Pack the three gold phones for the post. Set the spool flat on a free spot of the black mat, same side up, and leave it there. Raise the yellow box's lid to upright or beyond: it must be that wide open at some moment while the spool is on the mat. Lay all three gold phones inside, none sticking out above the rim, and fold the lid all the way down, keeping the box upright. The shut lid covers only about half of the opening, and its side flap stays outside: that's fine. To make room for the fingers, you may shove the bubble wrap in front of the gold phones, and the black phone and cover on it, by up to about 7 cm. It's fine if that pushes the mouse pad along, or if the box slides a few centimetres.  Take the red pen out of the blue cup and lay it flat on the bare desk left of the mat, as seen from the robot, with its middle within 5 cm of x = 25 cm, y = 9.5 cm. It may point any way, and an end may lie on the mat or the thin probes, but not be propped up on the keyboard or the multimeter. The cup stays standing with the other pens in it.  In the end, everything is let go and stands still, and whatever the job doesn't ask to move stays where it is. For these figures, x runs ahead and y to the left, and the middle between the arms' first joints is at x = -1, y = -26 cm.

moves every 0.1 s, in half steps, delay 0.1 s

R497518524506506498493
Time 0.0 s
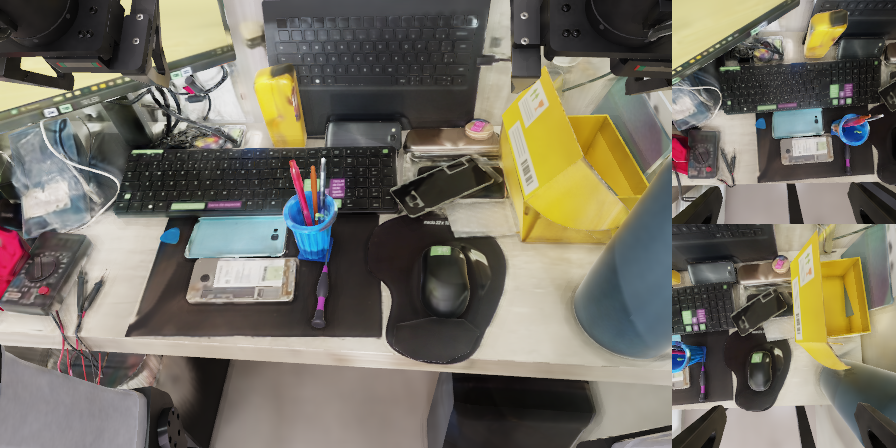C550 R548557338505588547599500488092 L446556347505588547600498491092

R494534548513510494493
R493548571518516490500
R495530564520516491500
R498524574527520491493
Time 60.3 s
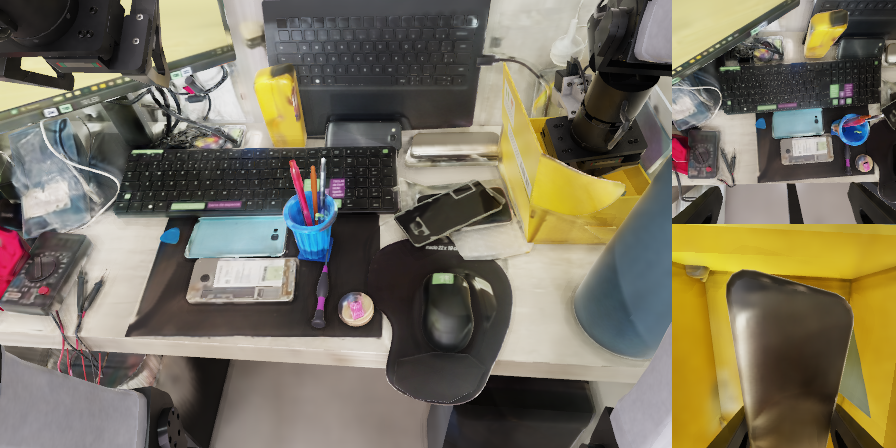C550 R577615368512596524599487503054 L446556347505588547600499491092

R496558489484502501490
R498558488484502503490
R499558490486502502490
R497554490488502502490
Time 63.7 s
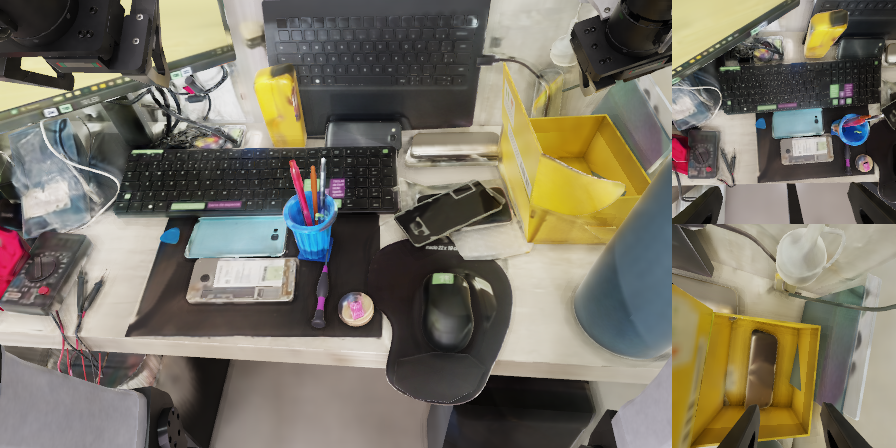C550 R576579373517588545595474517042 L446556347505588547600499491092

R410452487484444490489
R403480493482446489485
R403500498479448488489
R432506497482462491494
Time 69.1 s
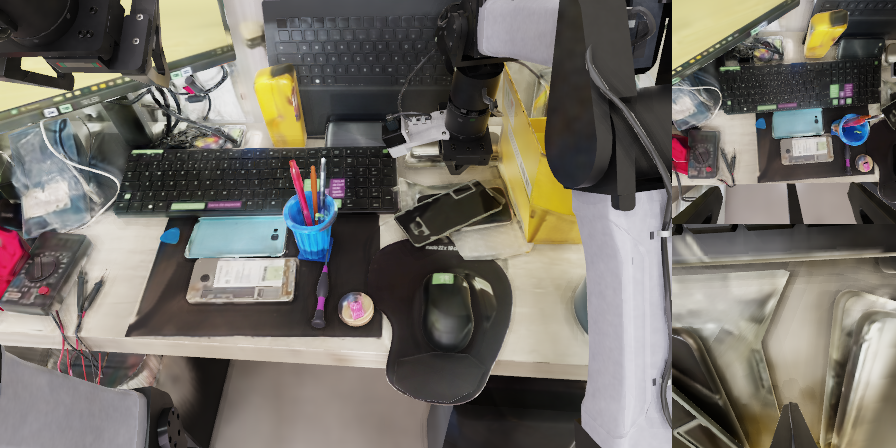C550 R540625382500599511505489599000 L446556347505588547600499491092

R499518503
R498516501
R498512501
R498508501
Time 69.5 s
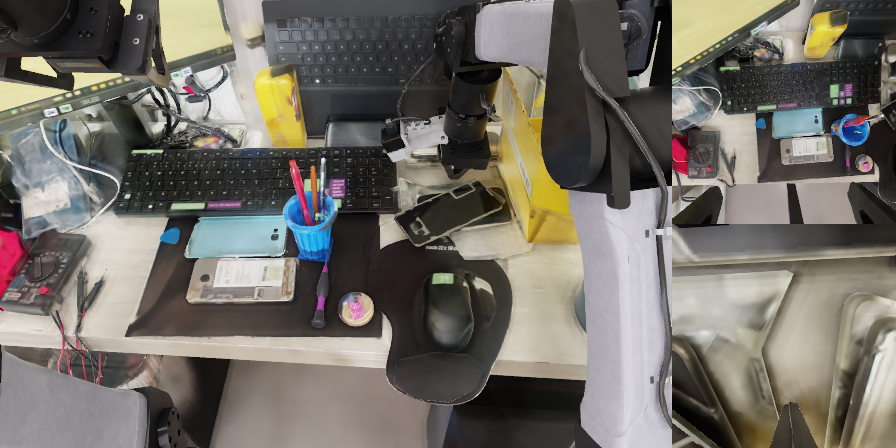C550 R540627382500600510505490599000 L446556347505588547600499491092

R498506501
R500506500
R500506500
R499506498
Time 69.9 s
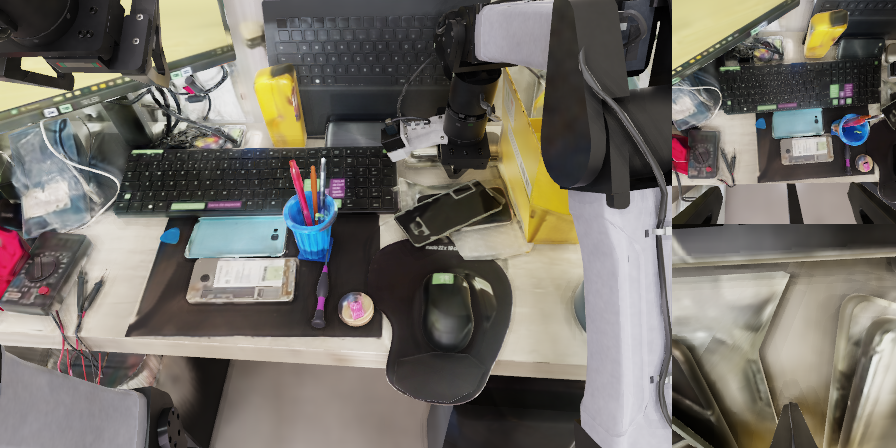C550 R539627383500599511505489599000 L446556347505588547600499491092

R501506496
R501506496
R500506494
R500506494
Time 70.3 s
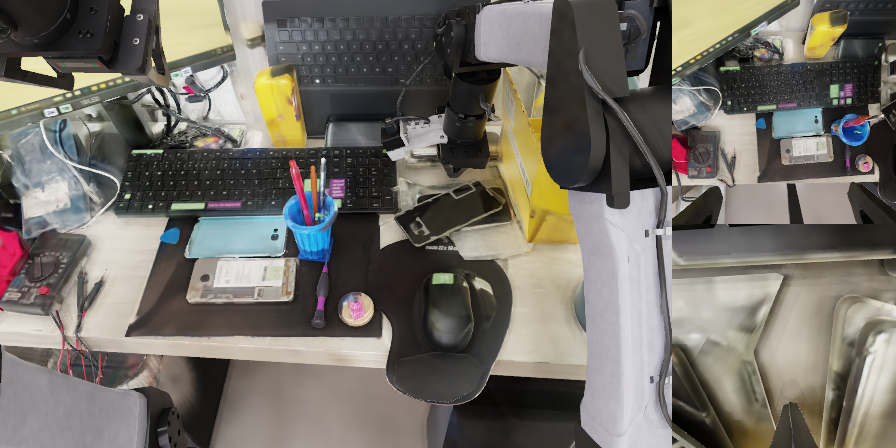C550 R539627383500599512505488599000 L446556347505588547600499491092

R500506494
R501504496
hold
hold
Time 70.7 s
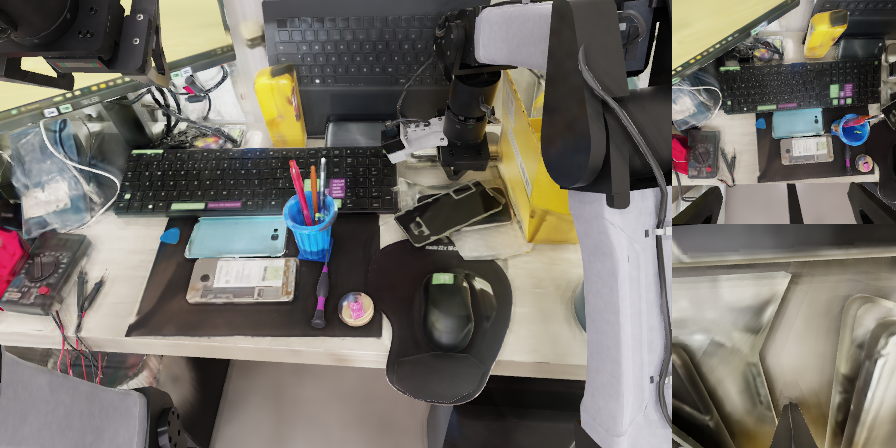C550 R540628383500599511505489599000 L446556347505588547600499491092

hold
R499500492496500499500
R500500485494500500500
R498500482492500501500
R497500478489500499500
R497500472487500500500
R497500465485500500500
R498500467485500500500
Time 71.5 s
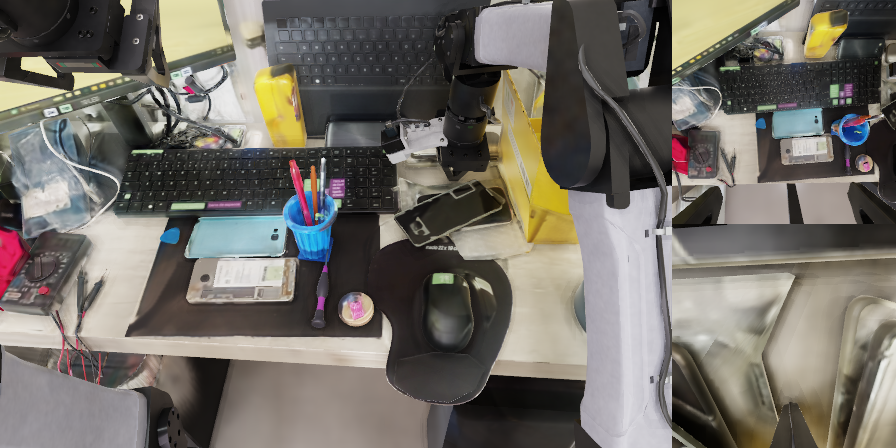C550 R539628382500600510505490599000 L446556347505588547600499491092

R499498471487500500500
R498498475489500499500
R499498477489500499500
R499498477491500499500
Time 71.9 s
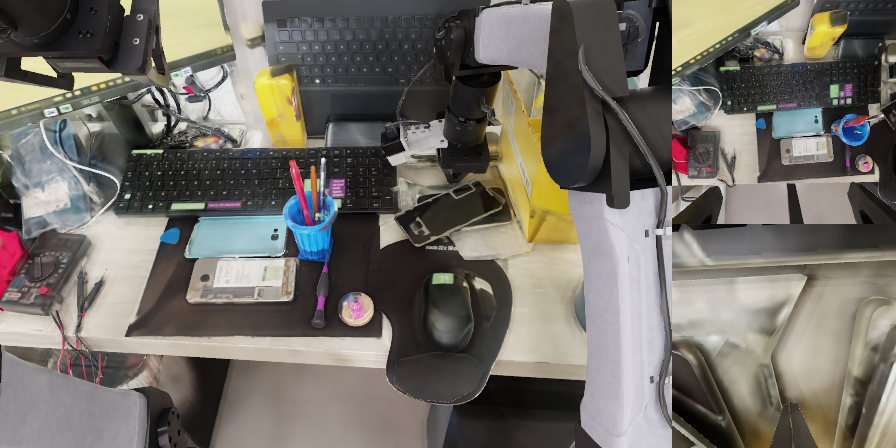C550 R539628381499600508505492600000 L446556347505588547600499491092

R499498477491500499500
R500496481491500499500
R501498483493500498500
R502496487
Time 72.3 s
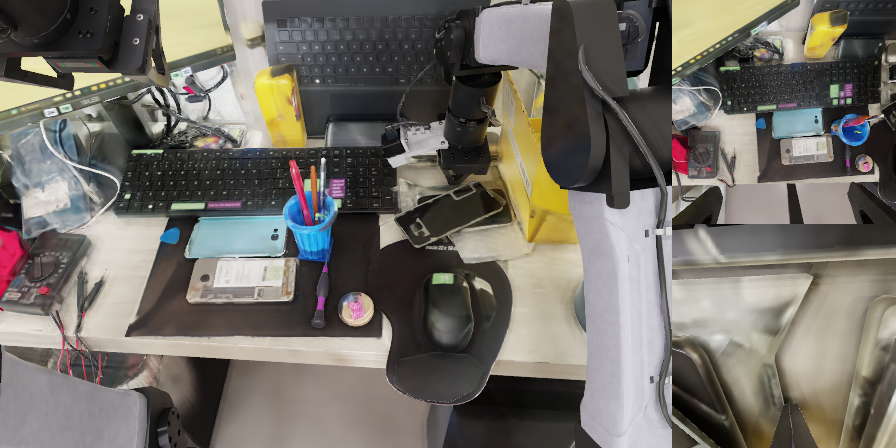C550 R539628380499600506505494600000 L446556347505588547600499491092

R500496494
R502496499
R501496502
R501496502
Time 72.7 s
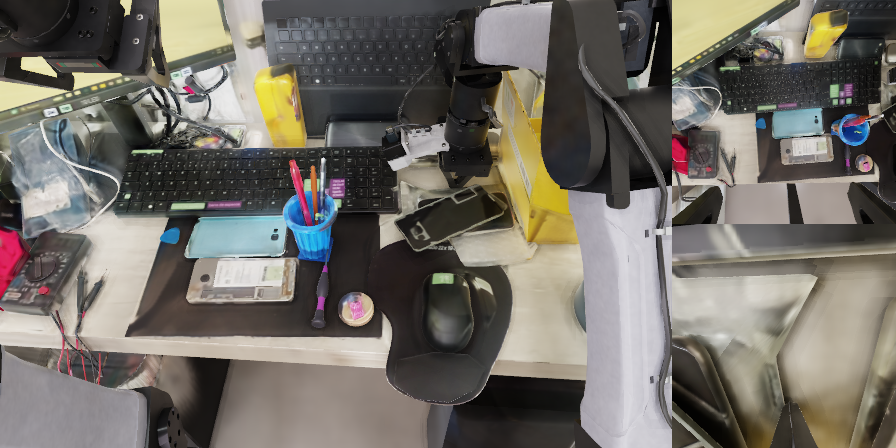C550 R540628378500600503505497600000 L446556347505588547600499491092

R501496504
R501496504
R501496504
R501496504
R501496504
R501496504
R501496502
R497450511513500500500
R494404521525498500500
R488366523534498502500
R483336524543496503500
R486368536544496501500
R493414544542498499500
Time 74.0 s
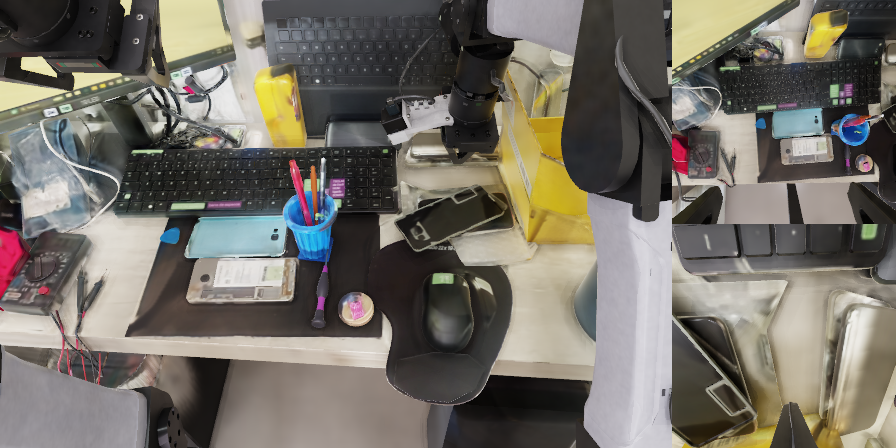C550 R538613380498599516505485599000 L446556347505588547600499491092

R503456556541500497500
R508472565543500497500
R512468584555502495500
R517452606570504495500
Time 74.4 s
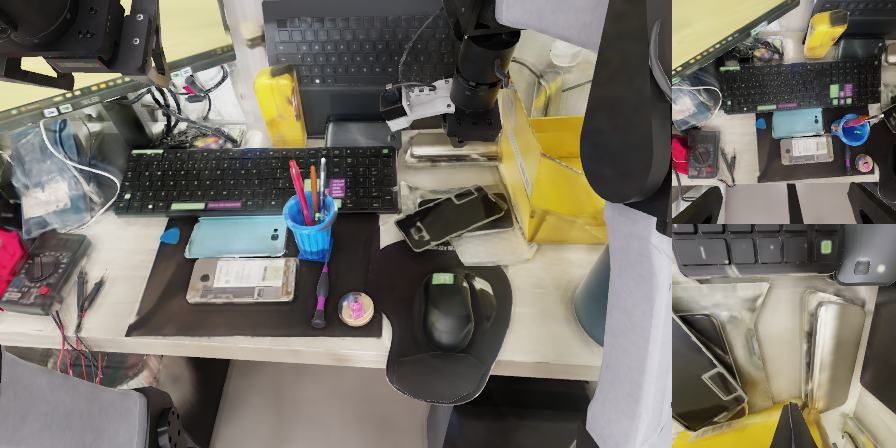C550 R538610382499597525504475597000 L446556347505588547600499491092

R520452615575504493500
R523454619575504493500
R520452603565504494500
R520458590549504495500
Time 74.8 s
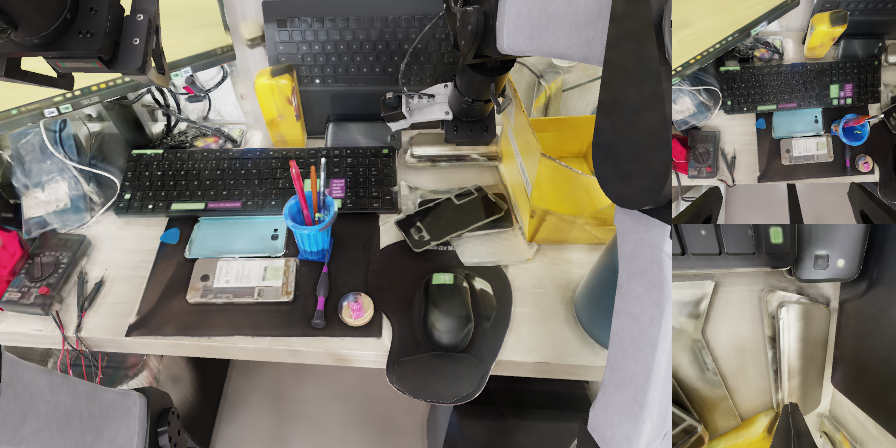C550 R540613390501590543505457590000 L446556347505588547600499491092

R517460581539502496500
R517468572530502497500
R514474563524500497500
R510484558522500495500
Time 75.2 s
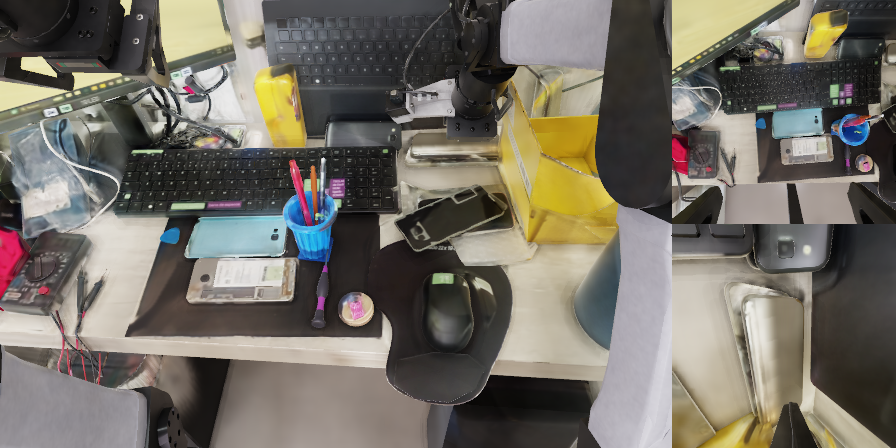C550 R542612394502586550506449586000 L446556347505588547600499491092

R507490554520500496500
R506494553518500496500
R506496553518498496500
R507494554518498496500
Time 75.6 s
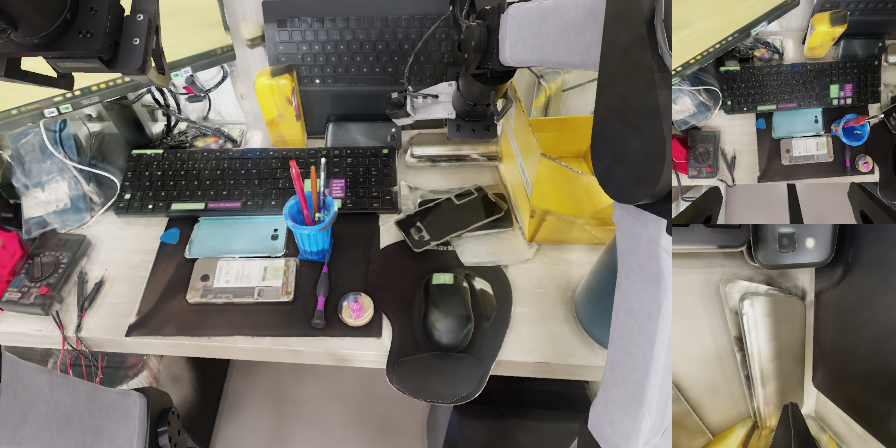C550 R542614395503587550506450587000 L446556347505588547600499491092

R507494554518498496500
R507486554518500496500
R506482553520500496500
R507478548520500498500
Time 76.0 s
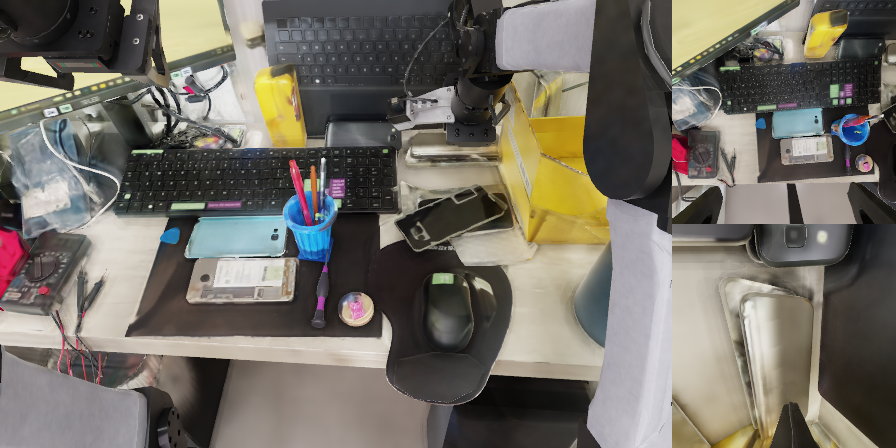C550 R542616396503587548505452587000 L446556347505588547600499491092

R506480546520500498500
R506480546520500498500
R506480546520500496500
R505480542518500496500
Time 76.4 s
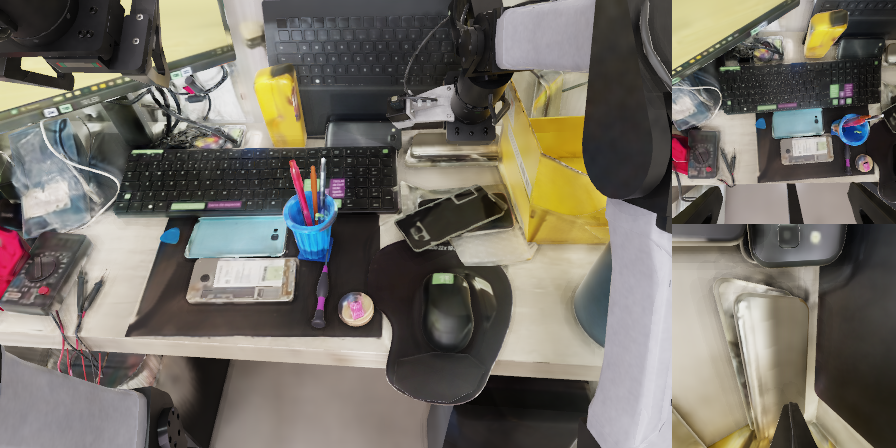C550 R542616397503587550505450587000 L446556347505588547600499491092

R503484535514500498500
R502486525512500498500
R501490516508500499500
R501494508
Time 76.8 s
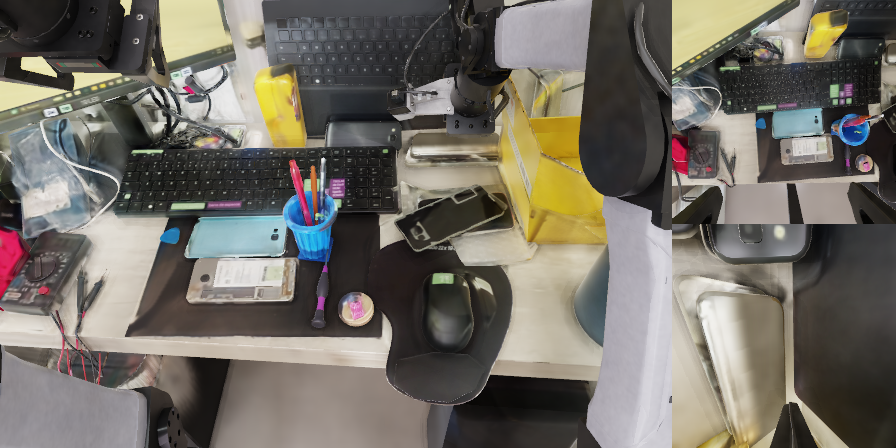C550 R543614401504584555504445584000 L446556347505588547600499491092

hold
hold
hold
hold
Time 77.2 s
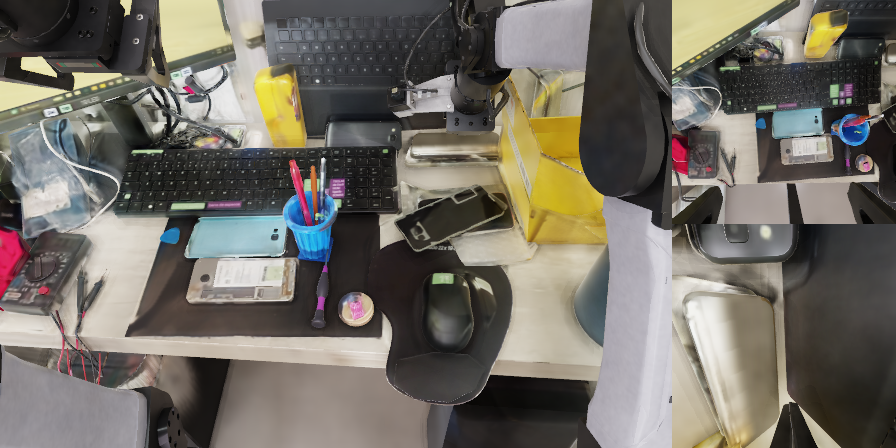C550 R543613402504583556504444583000 L446556347505588547600499491092

R499518509501500502500
R498530520503500501500
R498532520
R496528520504500501500
R496518520507500502500
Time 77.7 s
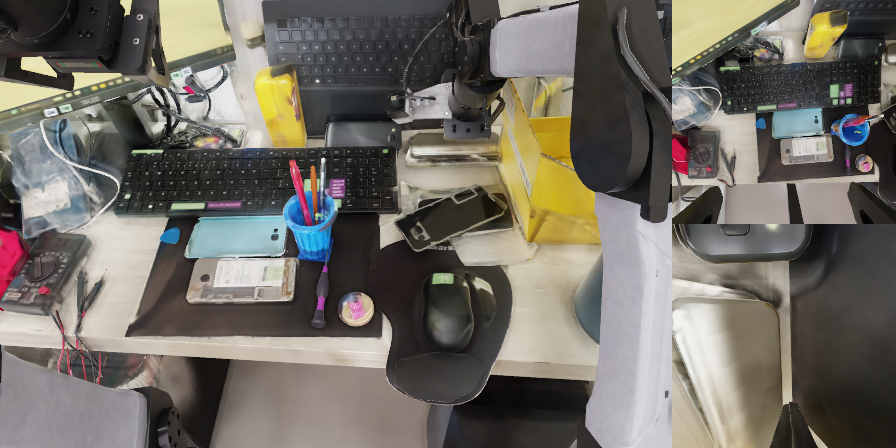C550 R543618403504583556505444583000 L446556347505588547600499491092

R497512522509500501500
R497512516507500502500
R497516509503500501500
R497518503
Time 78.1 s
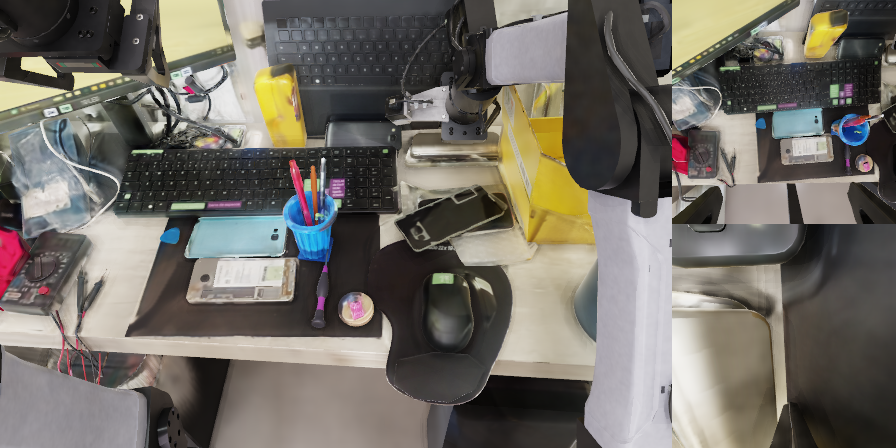C550 R543620406504581559505441581000 L446556347505588547600499491092

R498522501498500501500
R497524499496500501500
R497524499
R498518501
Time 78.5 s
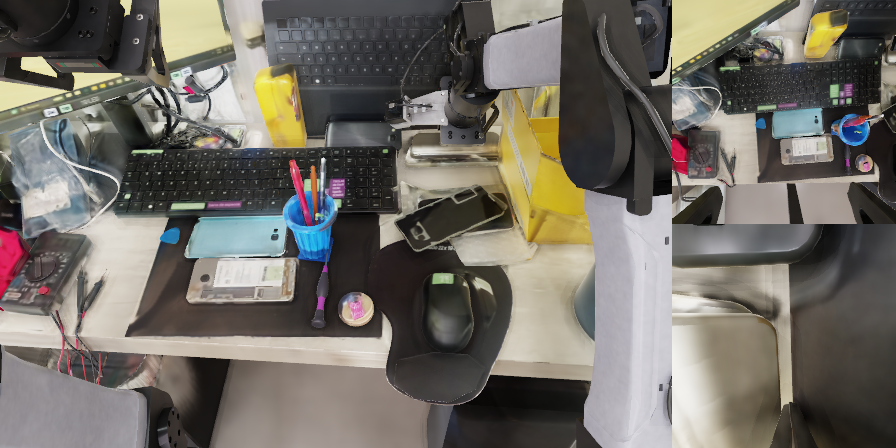C550 R543623406504582558505442581000 L446556347505588547600499491092

R498508501
R498508501
R498508501
R498508501
R497508499
R498508501
R500508500
R500508500
R500504500
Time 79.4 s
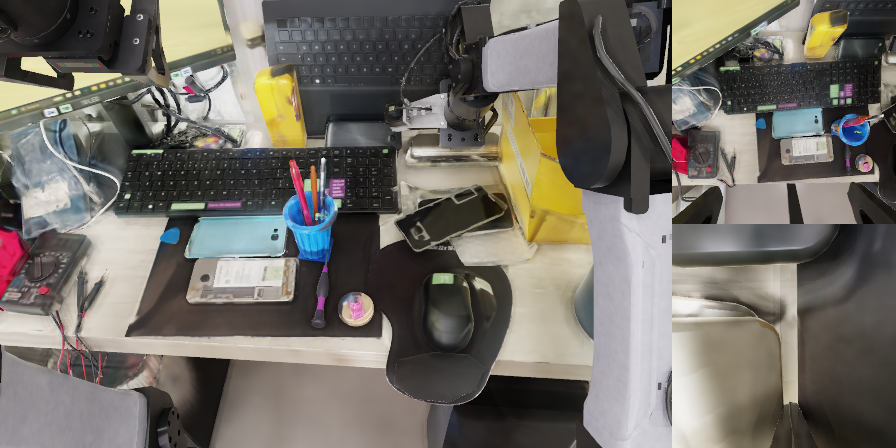C550 R543624406504582557505443582000 L446556347505588547600499491092

hold
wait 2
R498492494494500500500
R496486489488500502500
R496488482486500502500
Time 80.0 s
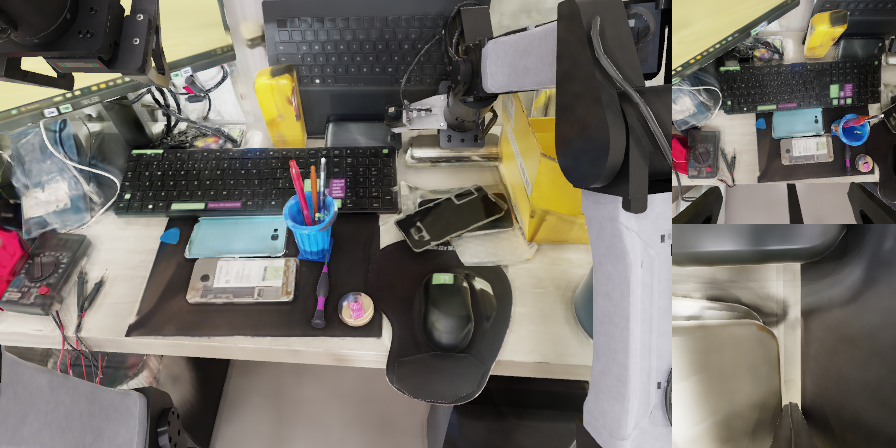C550 R543624406504582557505443582000 L446556347505588547600499491092

R497492476484500503500
R497496472484500503500
R497500465480500502500
R496504461478500503500
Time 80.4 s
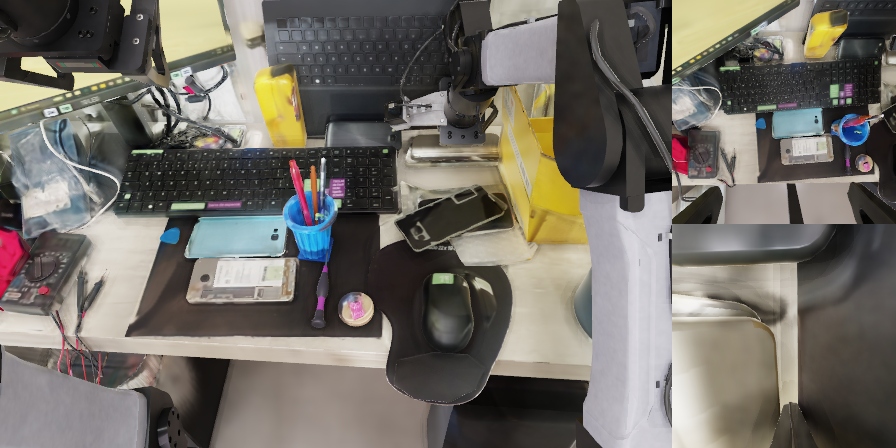C550 R543624406505584554505446584000 L446556347505588547600499491092

R496504461478500503500
R495506464482500504500
R496508468484498503500
R494508468484498503500
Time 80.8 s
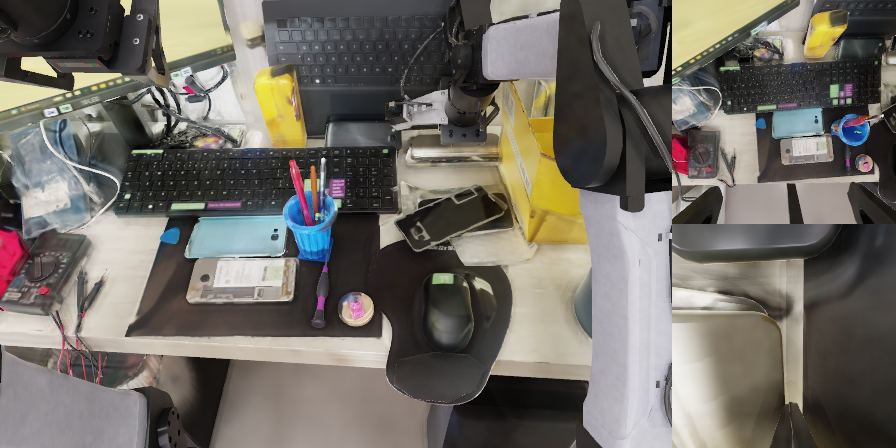C550 R543623405505585552505448585000 L446556347505588547600499491092

R494508468484498503500
R494508468484498503500
R494508468484498503500
R495506470486498502500
R496506474488498502500
R497506476488500502500
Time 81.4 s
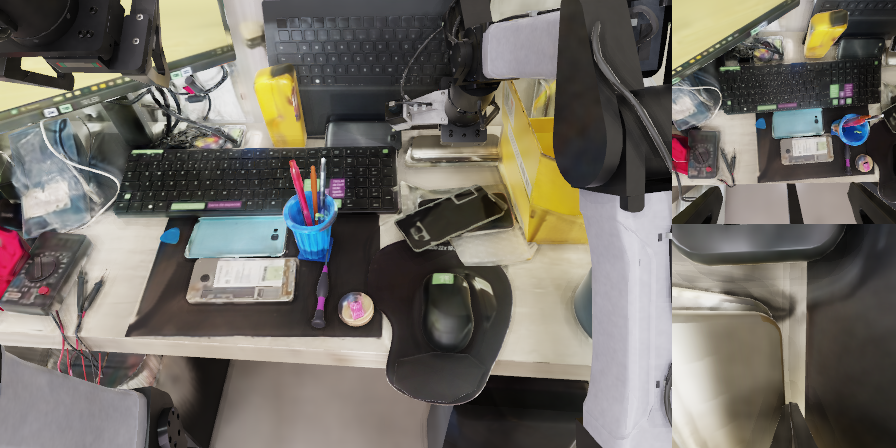C550 R543623404504586550505449586000 L446556347505588547600499491092

R497506478490500501500
R498504482492500501500
R499498496
R498492507
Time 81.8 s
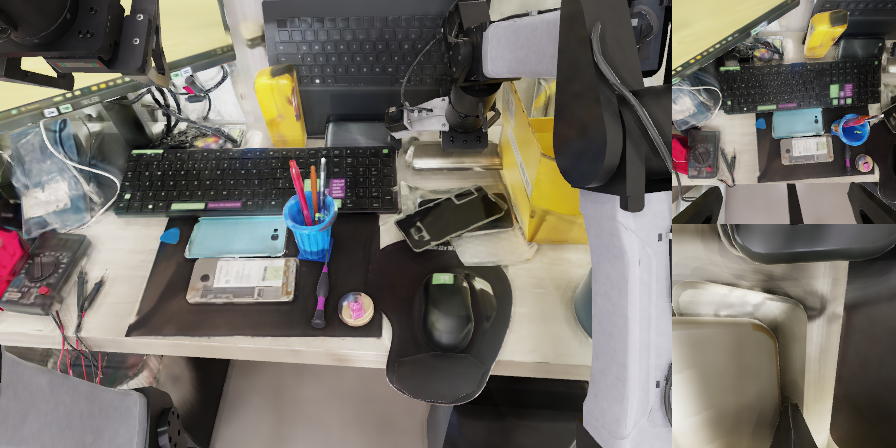C550 R543625400504590543505457590000 L446556347505588547600499491092

R499490511506500500500
R499490511506500500500
R499490511506500500500
R499490511506500500500
R499490511506500500500
R499490511506500500500
R499490509506500500500
R501490508506500500500
R501492508
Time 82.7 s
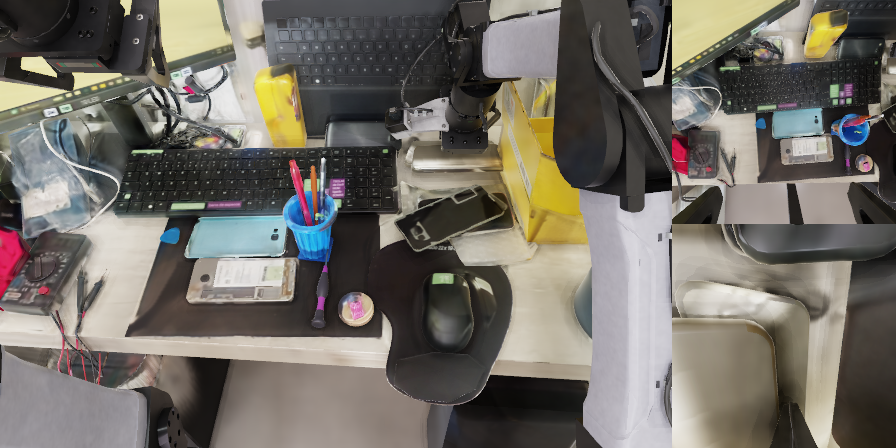C550 R543625400504590544506456590000 L446556347505588547600499491092

R501494504
R501494502
hold
hold
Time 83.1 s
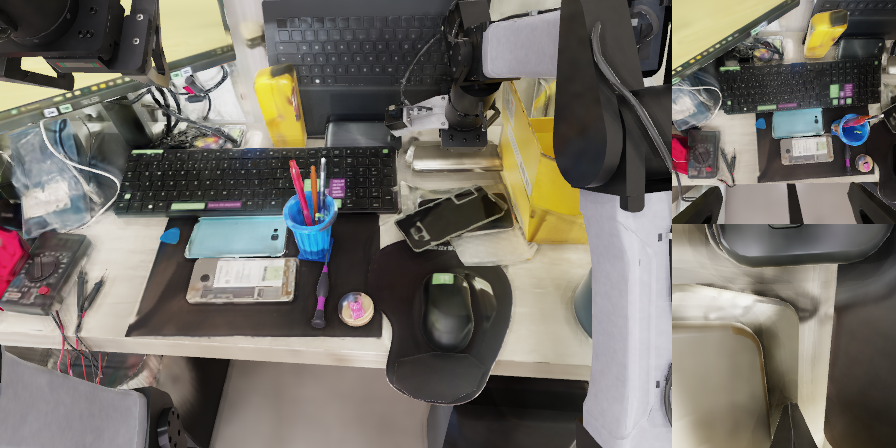C550 R542625401503589546506454589000 L446556347505588547600499491092

hold
hold
hold
hold
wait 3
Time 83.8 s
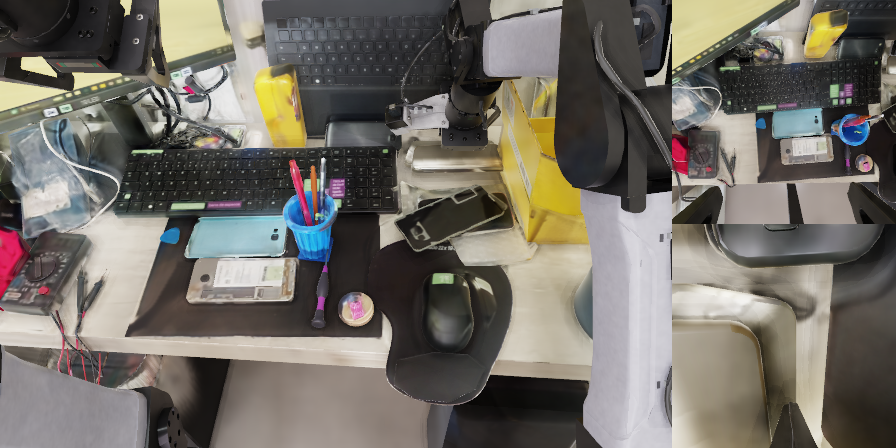C550 R542624401503589546506454589000 L446556347505588547600499491092

R501504497
hold
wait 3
R499452504510500499500
R499404511521500500500
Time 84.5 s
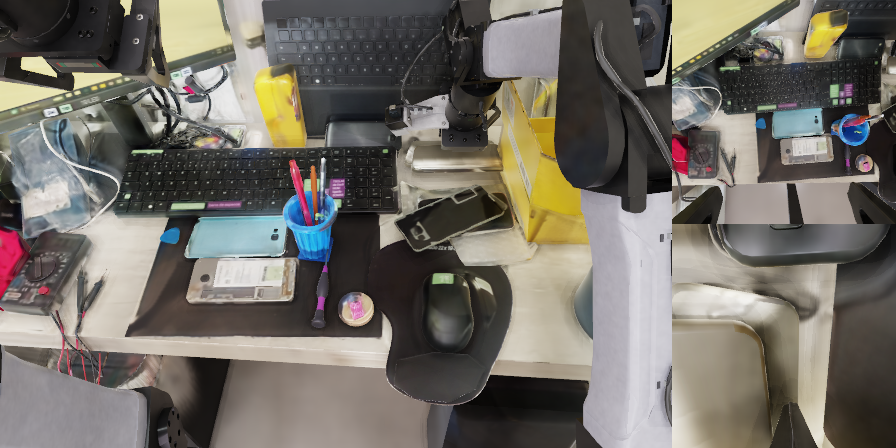C550 R542624401503589546506454589000 L446556347505588547600499491092

R500380513525500500515
R502376514527500500515
R504434499504500499533
R504490486483500499522
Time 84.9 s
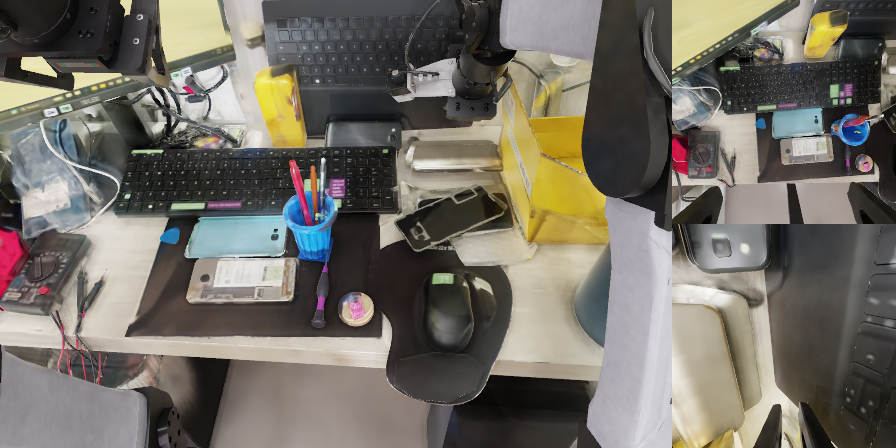C550 R542606403502582557506443582019 L446556347505588547600499491092

R504524473465500501533
R503540463456500501522
R501566456453500503529
R501582449453500503518
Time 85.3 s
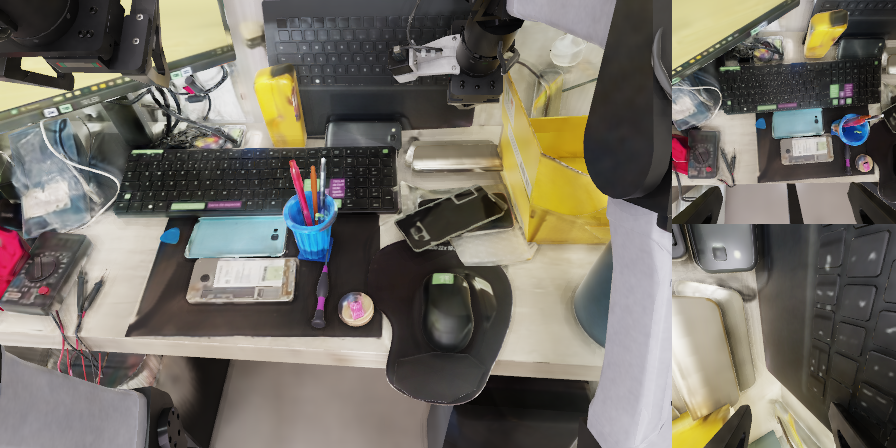C550 R542600401502585553506447585061 L446556347505588547600499491092

R501582451457500503510
R500570462466502505500
R499558471472502505500
R498552475474502504500
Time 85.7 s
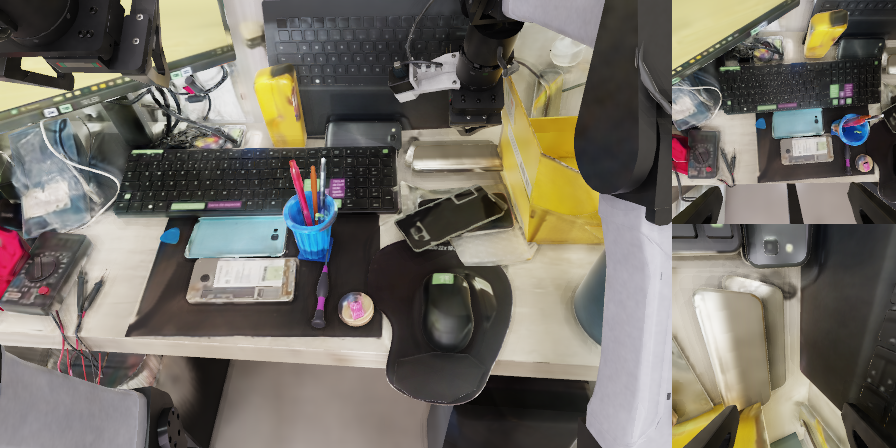C550 R542606395502591540505460591074 L446556347505588547600499491092

R499554477474502504500
R499556477474502504500
R498554480474502504500
R499548484478502505500
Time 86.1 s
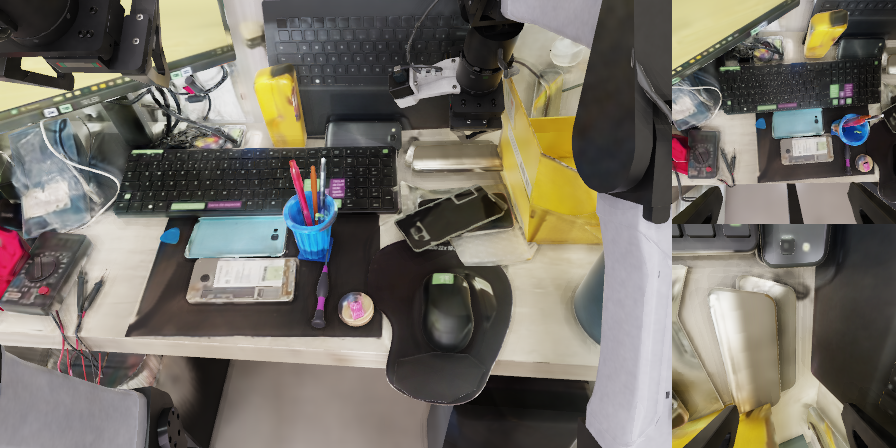C550 R542608394502593536505464593074 L446556347505588547600499491092

R500542487480502504500
R500540487482502504500
R499540490484502503500
R499540492484502503500
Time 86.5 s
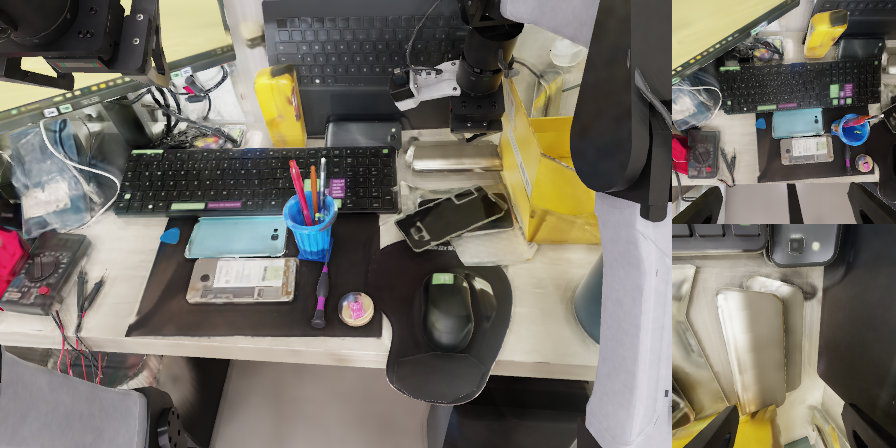C550 R542608393501594534505466594074 L446556347505588547600499491092

R499536492486502502500
R499526492490502501500
R500510494
hold
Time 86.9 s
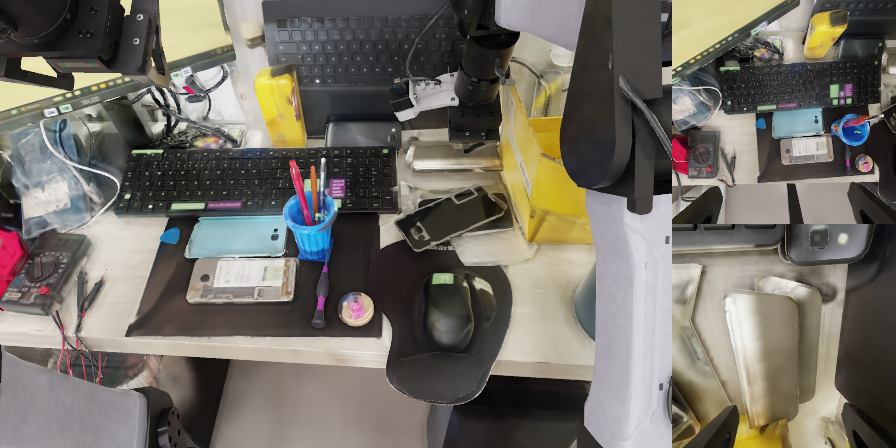C550 R542613392501596528506472596074 L446556347505588547600499491092

R499496503
hold
hold
hold
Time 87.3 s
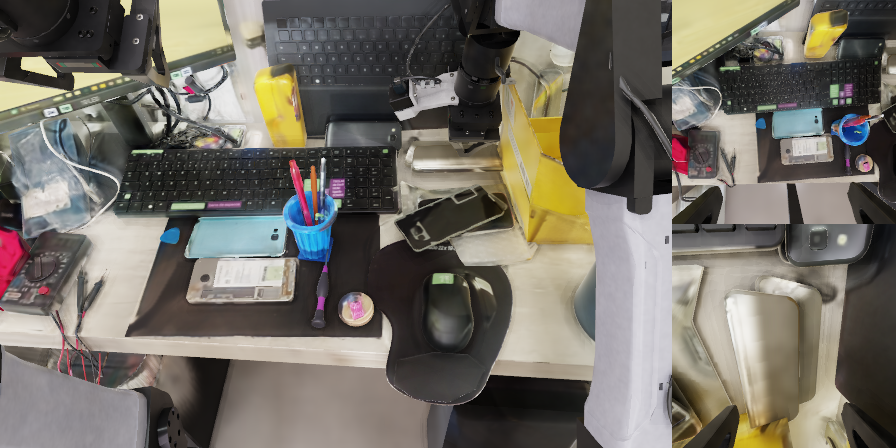C550 R542613392500596528507472596074 L446556347505588547600499491092

hold
R499518498496500501500
R499536496492498501500
R498548494489498499500
R500552494489498499500
R501542496491498499500
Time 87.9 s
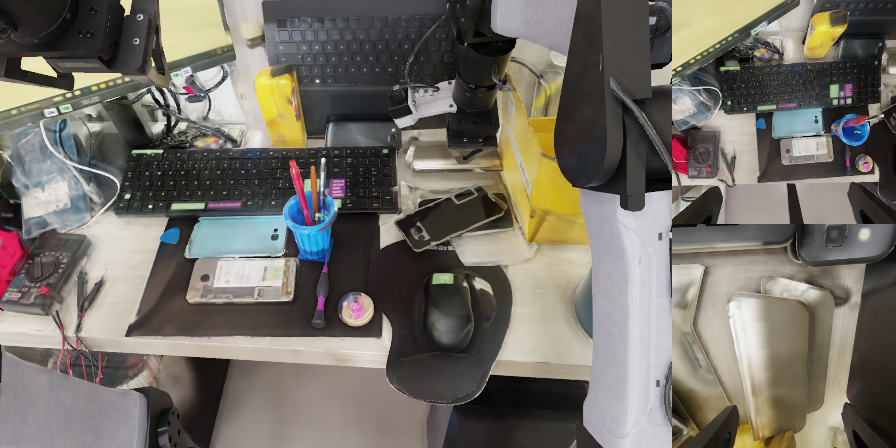C550 R542618391500597524507476597074 L446556347505588547600499491092

R499524498
R499522498496498499500
R499520498
R499522498496498499500
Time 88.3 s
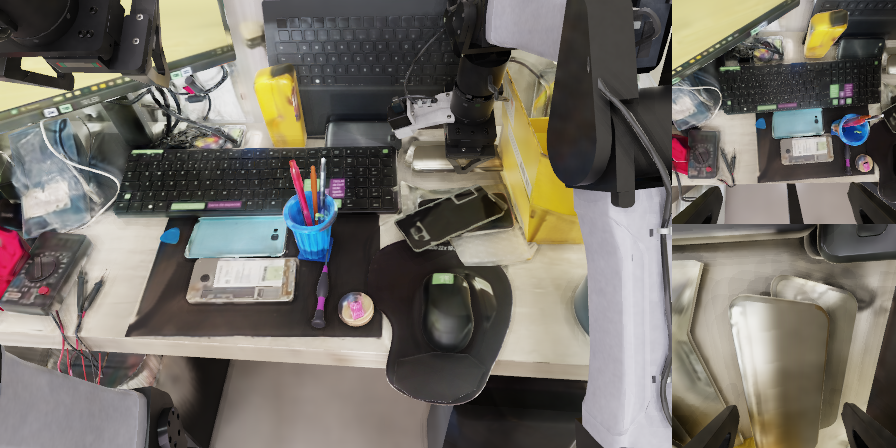C550 R542622390501598521507479598074 L446556347505588547600499491092

R499522498
R499526496496498499500
R499524496496498499500
R499520498
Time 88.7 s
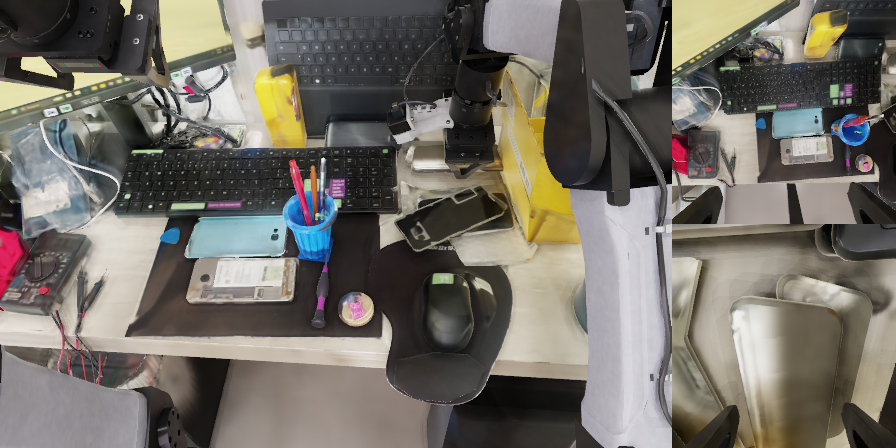C550 R542624390501598519506481598074 L446556347505588547600499491092

R499516498
R500512500
R500508500
R500508500
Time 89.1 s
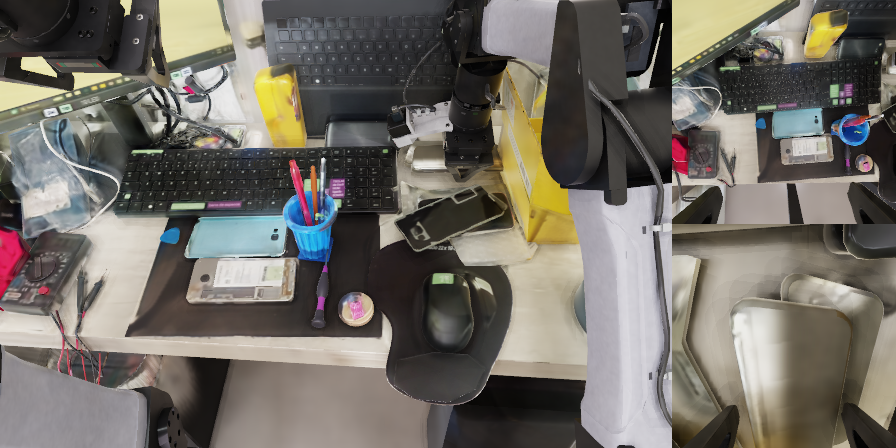C550 R542625390501598518506482598074 L446556347505588547600499491092

R500508500
R500508500
R500508500
R500506500
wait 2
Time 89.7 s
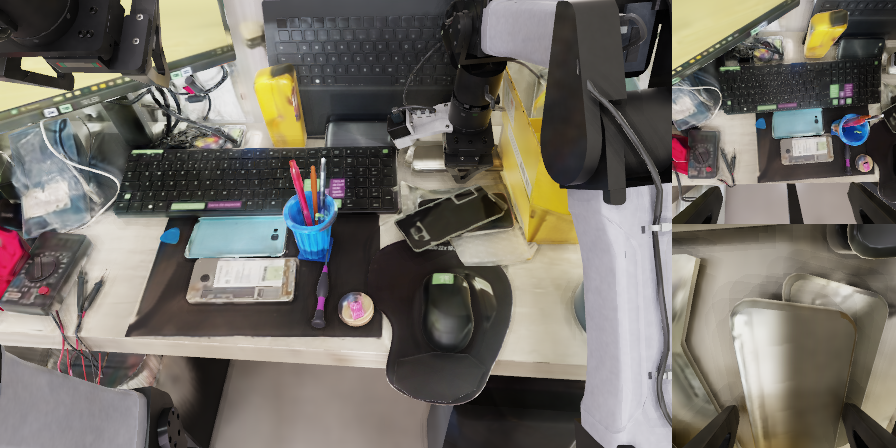C550 R542626390501598517506483598074 L446556347505588547600499491092

R499504498
R499504498
R499504498
hold
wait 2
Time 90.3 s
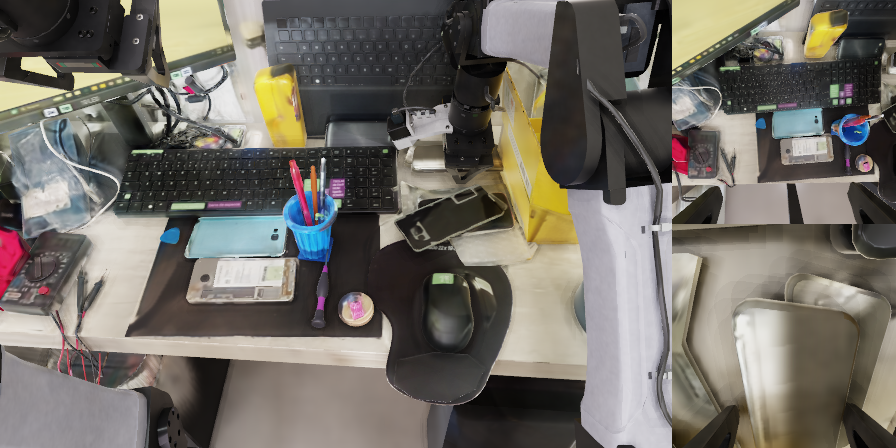C550 R542626389501599517506483598074 L446556347505588547600499491092

hold
hold
R500500500500500500492
R500500500500500500492
R500500500500500500484
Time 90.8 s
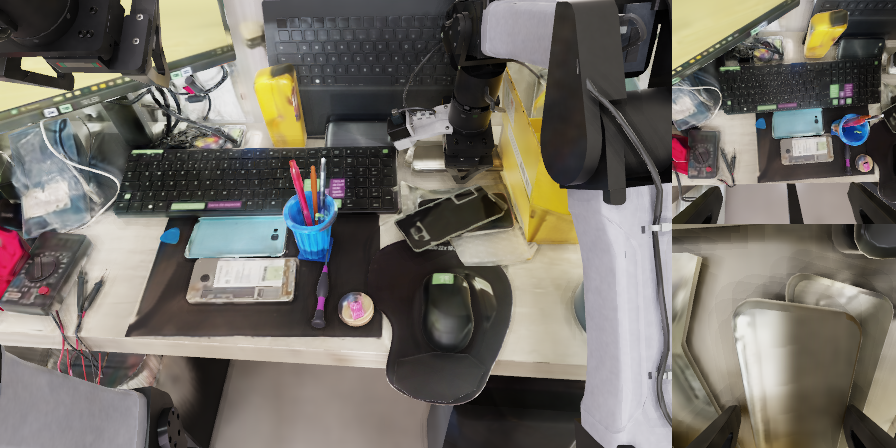C550 R542626390501599517506483598069 L446556347505588547600499491092

R499500498500500500484
R501500497498500501484
R501500496498500501484
R499500496498500501492
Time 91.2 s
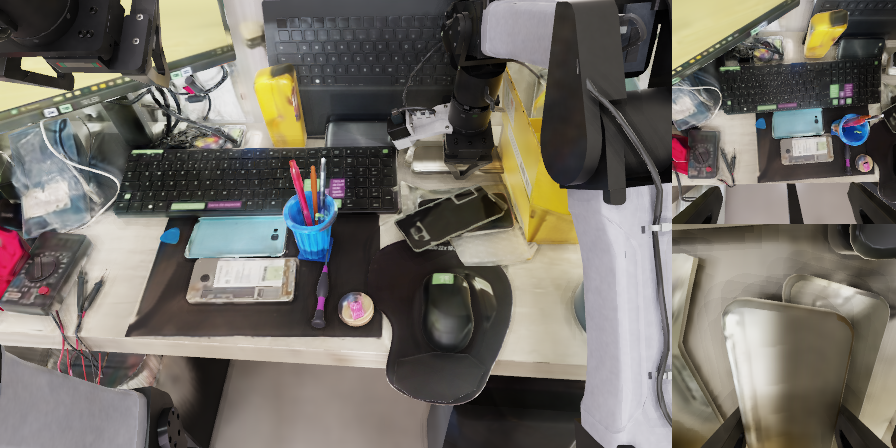C550 R542626390501598518506482598059 L446556347505588547600499491092

R499500498498500501492
R487452506511498501492
R475404514521496502490
R454378515528490502490
